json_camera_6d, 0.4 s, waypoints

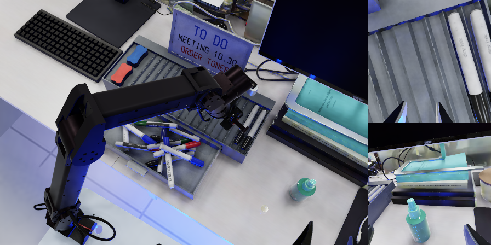R 305 234 667, 30 -82 48, 94 35 2, 88. L 112 -24 864, 30 15 94, 67 67 -32, 28. Camera 867, 0 -43 -90
{"right": {"position": [0.305, 0.234, 0.667], "rotation": [0.187, -0.444, -0.876, 0.936, 0.353, 0.021], "gripper": 0.088}, "left": {"position": [0.112, -0.024, 0.864], "rotation": [0.680, -0.727, -0.095, 0.671, 0.669, -0.319], "gripper": 0.028}}

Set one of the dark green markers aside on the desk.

{"right": {"position": [0.305, 0.234, 0.667], "rotation": [0.187, -0.443, -0.877, 0.936, 0.352, 0.021], "gripper": 0.088}, "left": {"position": [-0.003, -0.025, 0.863], "rotation": [0.899, -0.353, -0.261, 0.220, 0.876, -0.428], "gripper": 0.029}}
